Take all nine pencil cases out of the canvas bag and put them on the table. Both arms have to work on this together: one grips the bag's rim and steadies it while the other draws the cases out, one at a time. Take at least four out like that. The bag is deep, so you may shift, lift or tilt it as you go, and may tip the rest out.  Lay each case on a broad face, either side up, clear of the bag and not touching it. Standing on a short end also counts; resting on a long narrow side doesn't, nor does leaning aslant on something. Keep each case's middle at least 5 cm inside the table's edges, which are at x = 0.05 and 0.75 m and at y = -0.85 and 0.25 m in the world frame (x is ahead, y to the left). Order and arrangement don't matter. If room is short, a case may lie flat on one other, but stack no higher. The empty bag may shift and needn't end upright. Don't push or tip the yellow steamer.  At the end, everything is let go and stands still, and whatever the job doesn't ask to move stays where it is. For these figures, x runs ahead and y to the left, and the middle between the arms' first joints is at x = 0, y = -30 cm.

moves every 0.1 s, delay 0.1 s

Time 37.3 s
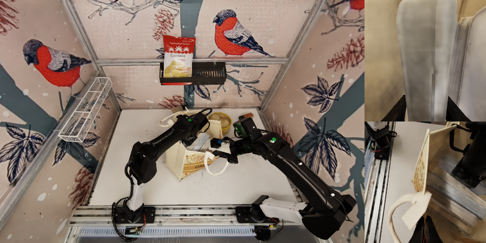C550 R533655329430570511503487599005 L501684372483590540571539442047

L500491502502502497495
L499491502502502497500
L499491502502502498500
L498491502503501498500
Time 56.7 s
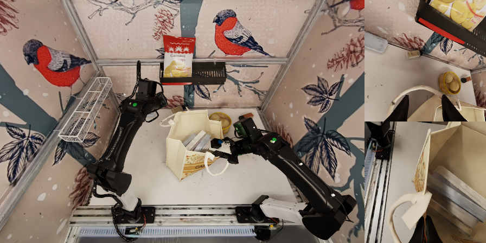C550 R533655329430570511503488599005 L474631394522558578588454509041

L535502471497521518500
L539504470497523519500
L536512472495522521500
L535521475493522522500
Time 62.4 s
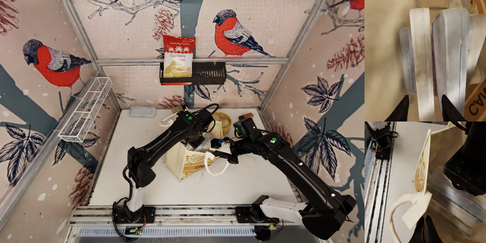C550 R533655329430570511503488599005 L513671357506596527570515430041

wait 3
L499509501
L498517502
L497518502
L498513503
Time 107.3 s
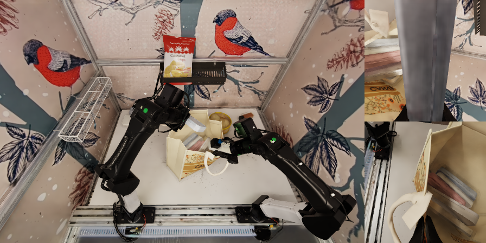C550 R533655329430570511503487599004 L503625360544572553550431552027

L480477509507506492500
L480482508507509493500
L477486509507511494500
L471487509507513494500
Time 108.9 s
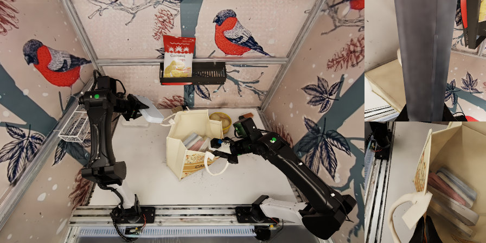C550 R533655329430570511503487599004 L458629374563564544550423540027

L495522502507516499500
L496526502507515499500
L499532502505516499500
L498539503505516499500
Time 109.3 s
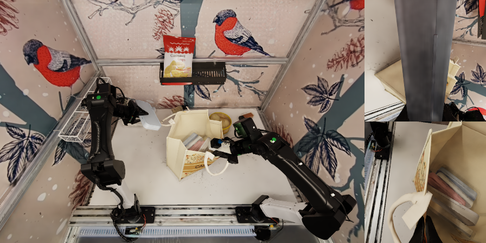C550 R533655329430570511503487599004 L455639373566566536557425534027

L499523504507513498500
L499525505507512498500
L498529505507513498500
L498532504506512498500
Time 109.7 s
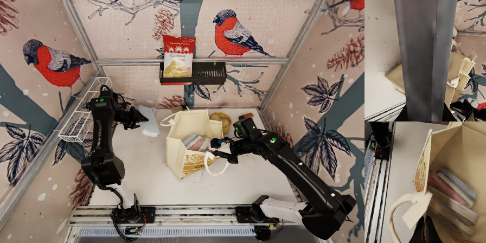C550 R533655329430570511503487599004 L453649373568568529562426527027

L499536505505512498500
L500539507505513498500
L501535507505512498500
L501539507504512498500
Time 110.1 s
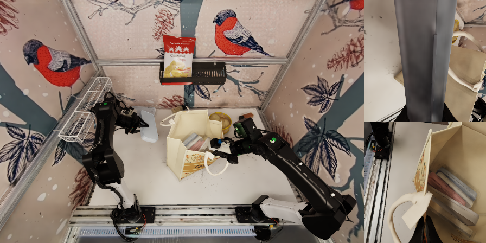C550 R533655329430570511503487599004 L452659372569569523565427522027

L502541506504512499500
L503545505504513500500
L503536504503510499500
L503538504503510500500
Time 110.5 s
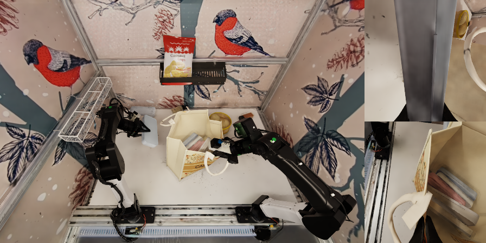C550 R533655329430570511503487599004 L452673374570570516568428514027

L503540503503509500500
L504547502502510500500
L504540501501509499500
L505540501501508499500
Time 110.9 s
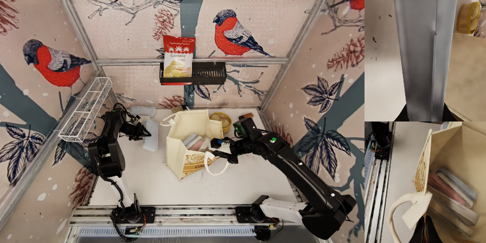C550 R533655329430570511503487599004 L451685374569571511571430509027

L506539501502507499500
L507540499502507499500
L507531499501506498500
L506527499501504498500
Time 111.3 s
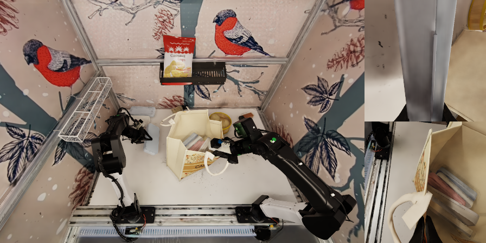C550 R533655329430570511503487599004 L451694375568572509572431505027

L506522499501503497500
L506523497500503497500
L507522497500503497500
L507520497500503496500
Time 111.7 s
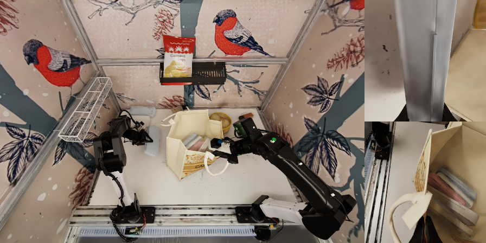C550 R533655329430570511503487599004 L450701376568573508573432503027

L507517496499502496500
L507515496499502496500
L507515495499502496500
L507516495499502496500
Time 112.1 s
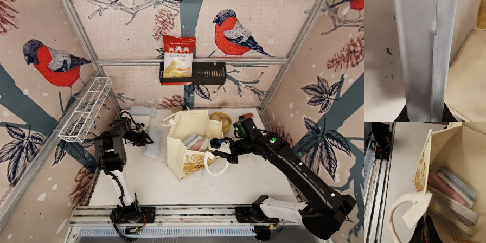C550 R533655329430570511503487599004 L450705376567573509573432502027

L507514494499502496500
L507511494498502496500
L507508494498502496500
L507507495498502496500
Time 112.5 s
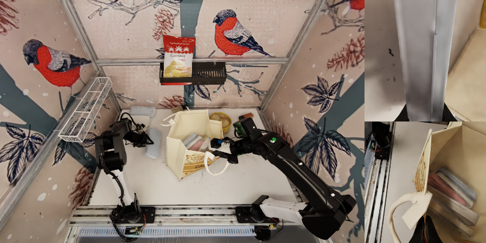C550 R533655329430570511503487599004 L450707376567573509573432502027

L507506495499502496500
L507506494499502496500
L508505494499502496500
L508505494498502496500
L508505493498502496500
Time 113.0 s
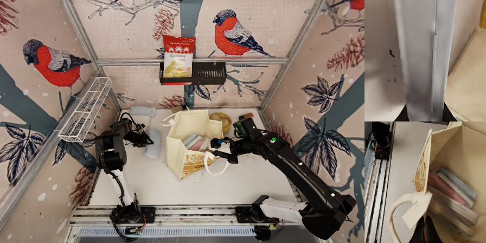C550 R533655329430570511503487599004 L450707376567573509574432502027

L508505493498502496500
L508505493498502496500
L508505493498502496500
L508505493498502496500
L507504494498502496500
L505502497499501496500
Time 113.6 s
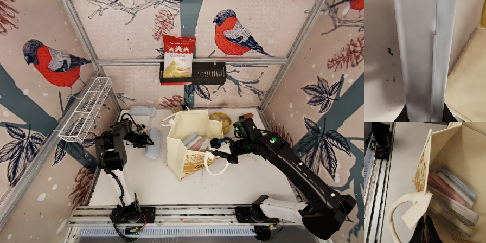C550 R533655329430570511503487599004 L451708376568573508573432502027

L504500498499500497500
L504498499500500497500
L504498499500500497500
L503498499500500497500
L503498499500500497500
L503498499500500497500
L503498499500500497500
L503498499500500497500
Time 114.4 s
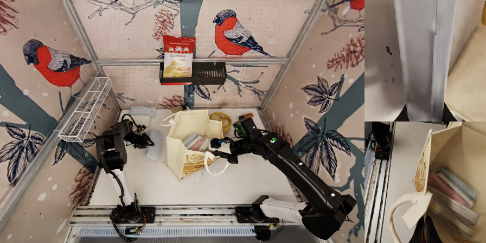C550 R533655329430570511503487599004 L451709375568573507573432501027

L503498499
L502499500
hold
hold
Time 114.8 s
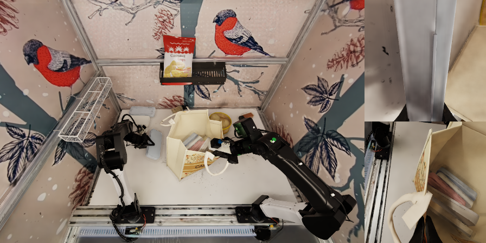C550 R533655329430570511503487599004 L452709375570571507571430501027

hold
L500500500499500500540
L500500500499500500540
L500500499499500500523
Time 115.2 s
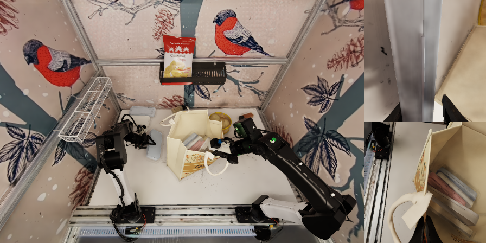C550 R533655329430570511503487599004 L452709375570571507571429501054

L499501499
hold
hold
L489502499
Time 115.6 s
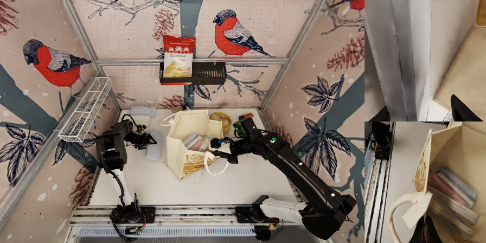C550 R533655329430570511503487599004 L453708375571570507570429501066

L480502499
L472502499
L464499501
L466494500
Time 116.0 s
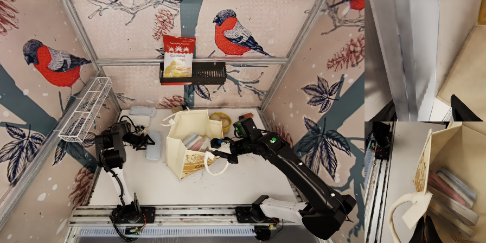C550 R533655329430570511503487599004 L448710375571570506570428502066

L471490498
L479473496499502502500
L484459495498502503500
L488464505502500506500
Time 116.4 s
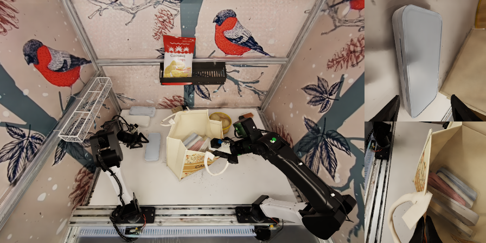C550 R533655329430570511503487599004 L440705376572569509569428500066

L491475512504498510500
L490484522508496514500
L487483534512493518500
L484480546518492521500
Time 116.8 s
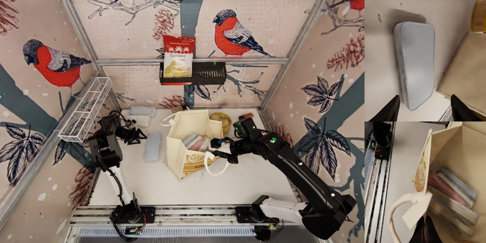C550 R533655329430570511503487599004 L438700380569572512572431499066

L482477552520491522500
L482480542517491518500
L479480544517490518500
L478480546518490518500
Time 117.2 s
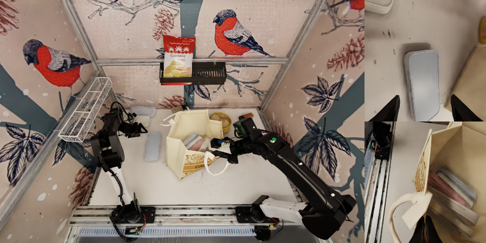C550 R533655329430570511503487599004 L436698391558578524581442494066

L480479542517491517500
L479477547519491517495
L477478550520490518495
L477478546518490516500
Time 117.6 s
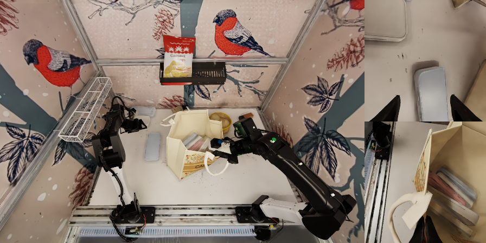C550 R533655329430570511503487599004 L434697400549580535587451492064

L476480550519490517500
L475483553519489517500
L476487549517490515500
L475491552517490515500
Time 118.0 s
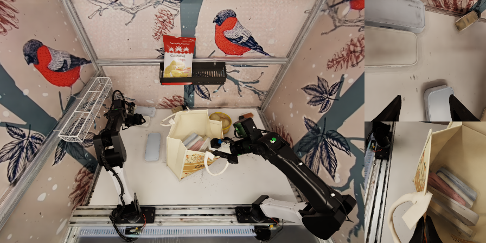C550 R533655329430570511503487599004 L430693412536579550593464489062

L474491554518489516500
L475490552518489515500
L475490554519489515494
L474490556521489515494
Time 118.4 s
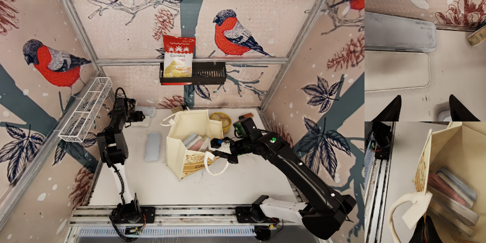C550 R533655329430570511503487599004 L427696424525576560596476490060

L473490558521489515495
L474494557520489514495
L475497556520490513500
L476498555520490512500
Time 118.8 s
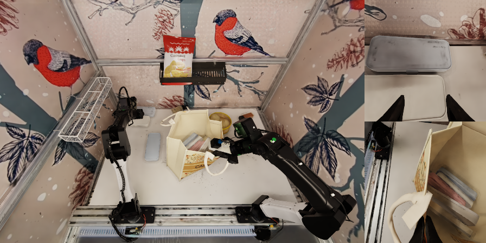C550 R533655329430570511503487599004 L423700437515570570599487492053

L479502550518491511500
L481502545516491509500
L484500538515492508500
L486491529513493507500
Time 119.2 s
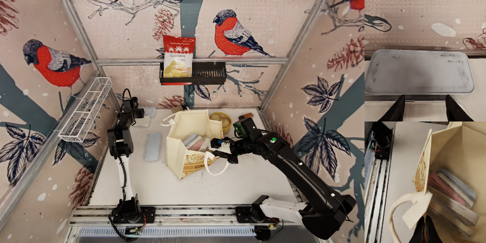C550 R533655329430570511503487599004 L420709448509565576600493494052

L487489525511493506500
L488488523511494505500
L488489523511494505500
L489494519509494504500
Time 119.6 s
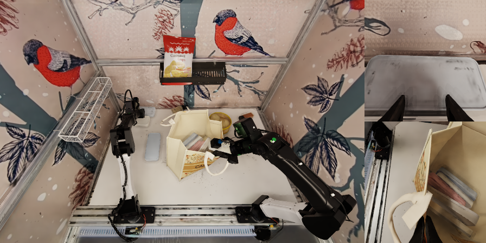C550 R533655329430570511503487599004 L419712452507562578600496495052

L490494517508494504500
L490492517508494504500
L491494516507495504500
L491496515507495503500
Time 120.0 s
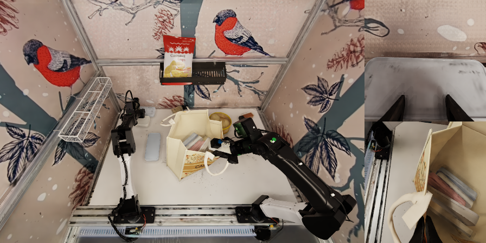C550 R533655329430570511503487599004 L419714454506561579600496495052

L491498513506495503500
L492498511505494503500
L492498509504494503500
L492498508504494503500
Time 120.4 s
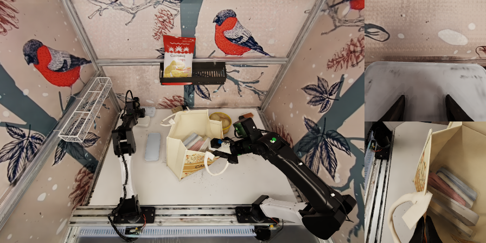C550 R533655329430570511503487599004 L419714456506559581600497495052

L492498507504495502500
L492498507504495502500
L492498507504495502500
L491499507504494503500
L491498507504494503500
L491498507504495503500
L492498507504495502500
L492498507504495502500
L492499507504495502500
L491498507504495503500
L491499507504494503500
L491498507504494503500
L492498507504495502500
L492498507504495502500
L492499507504495502500
L491498507504494503500
L491498507504494503500
L491498507503495502500
L492498507504495502500
L492498507504495502500
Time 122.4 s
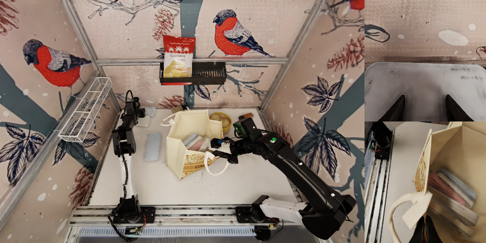C550 R533655329430570511503487599004 L419714457505558581600498495052

L491498506503494502500
L491498506503494503500
L491505507503494503500
L492512509503495502500
L492518510503495502500
L492525509502495502500
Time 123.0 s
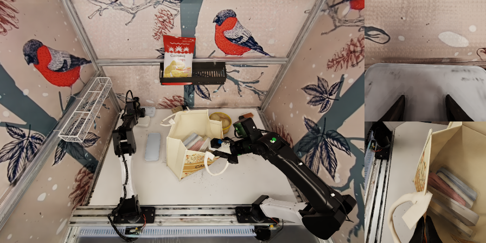C550 R533655329430570511503487599004 L419714458505557582600498495052

L493524505501495502500
L493524501499494501500
L494523493497494501500
L494523486497494501500
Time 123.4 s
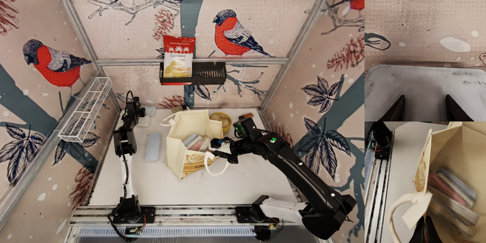C550 R533655329430570511503487599004 L418714460505553585600499495052

L494524480496495500500
L494523475494495500500
L494522473492495500500
L493522472492494500500
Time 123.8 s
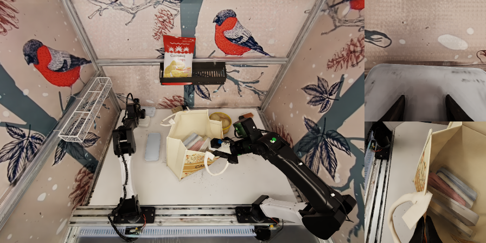C550 R533655329430570511503487599004 L419714457504549587600500495052

L493524471491494500500
L493524471491494500500
L492523477491495500500
L492524482491495500500
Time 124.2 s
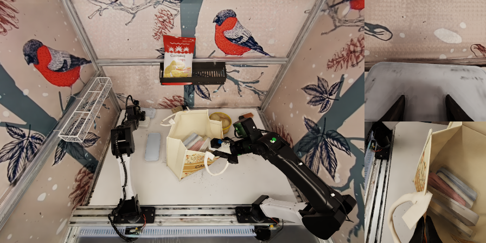C550 R533655329430570511503487599004 L420714452504549587600500495052

L493515486492495500500
L493505486491495500500
L492496486491495500500
L492487487492495500500
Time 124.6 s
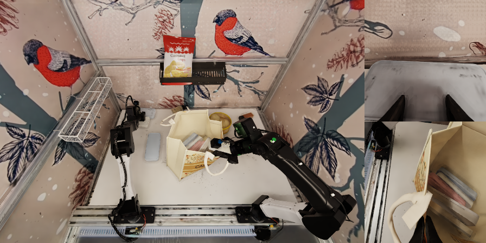C550 R533655329430570511503487599004 L420714450505551586600500495052

L492476485494495500500
L492466484497495501500
L491466489500495501500
L490466496503495502500
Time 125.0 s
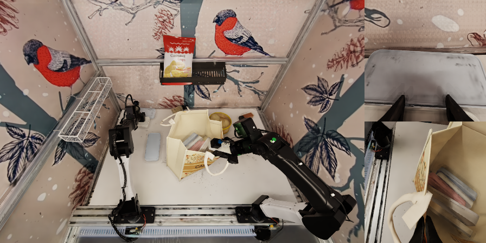C550 R533655329430570511503487599004 L420713445505559580600498495052

L489468502506495502500
L489471503506495503500
L488471504507495503500
L488470505507495503500
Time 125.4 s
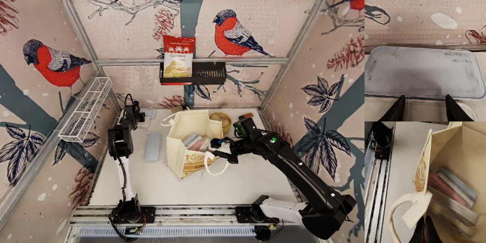C550 R533655329430570511503487599004 L421713444505561579600497495052

L488470505507495503500
L488469505507495503500
L488469506507495503500
L488468506508495503500
L488468506508495503500
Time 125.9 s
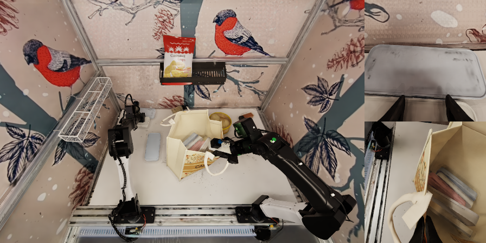C550 R533655329430570511503487599004 L421713444506562578600497495052

L488467506508495503500
L488468506508495503500
L488468506508495503500
L488467507508495503500
L488468506508495503500
L488468506508495503500
L488468506508495503500
L488467507508495503500
L488467507508495503500
L488469506508495503500
L489472506507495503500
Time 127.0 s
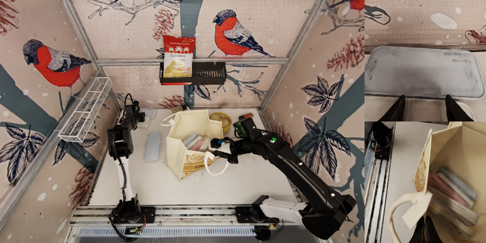C550 R533655329430570511503487599004 L421712444505561579600497495052

L489474506507495502500
L489474506507495502500
L489474506507495502500
L489476518507496503500
L489478531507496503500
L489482540507496502500
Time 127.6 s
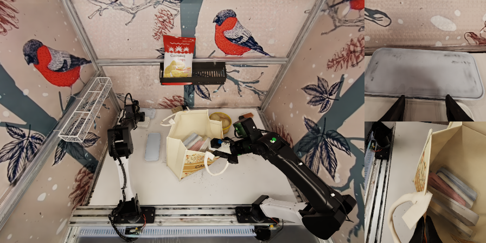C550 R533655329430570511503487599004 L420709445505560580600498495052

L490500539504495502500
L493527522498495501500
L493541511496495500500
L493543504496495500500
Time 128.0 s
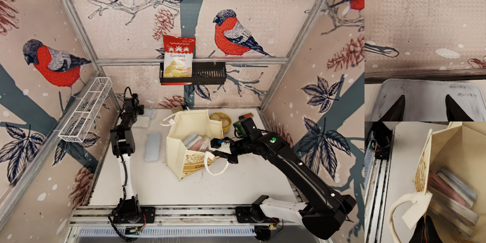C550 R533655329430570511503487599004 L418706457504554584600500496052

L494536504499496500500
L493530506502496501500
L494532505502495501500
L494541504501495501500
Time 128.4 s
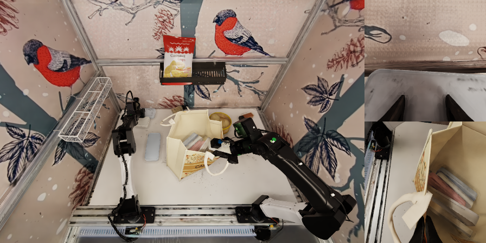C550 R533655329430570511503487599004 L418714457504556583600499496052

L494551500499495500500
L495551497496496500500
L495551493493496500500
L496551486491496500500
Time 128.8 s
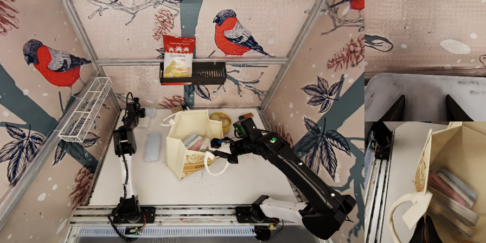C550 R533655329430570511503487599004 L418714460504548587600500496052

L496551481490495499500
L496551477489495499500
L496550473487495499500
L496551470485496499500
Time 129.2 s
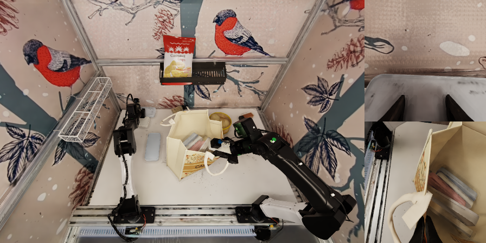C550 R533655329430570511503487599004 L418714460503544590600500496052

L496550469484496499500
L496550469484496500500
L497550469484497500500
L497550473484497500500
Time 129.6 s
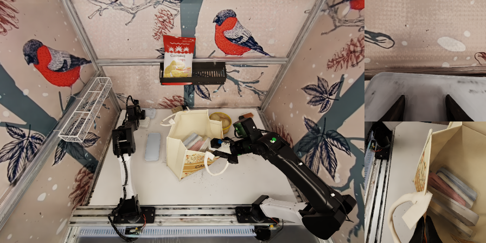C550 R533655329430570511503487599004 L419714456503543590600500496052

L497550477484497500500
L497532479484497500500
L497515479484497499500
L497498480484497500500
